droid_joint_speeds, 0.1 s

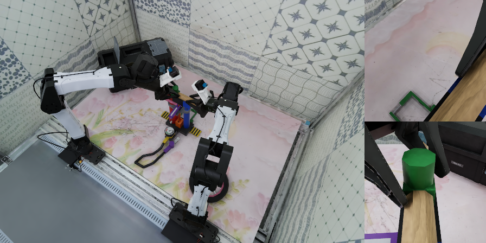R joints 13 104 87 -37 -67 -52, 371 -56 248, 0 95 -31, 100 0 -1, 24. L joints -36 89 79 -25 8 13, 370 19 262, 57 -59 -57, -75 -65 -8, 44. Camera -131 -339 964, 46 30 -84, 54 -84 0

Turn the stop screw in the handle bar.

[0.00, 0.02, 0.02, 0.00, 0.00, -0.01, 1.00, -0.31, 0.09, 0.11, -0.08, -0.89, -0.57, 0.53]
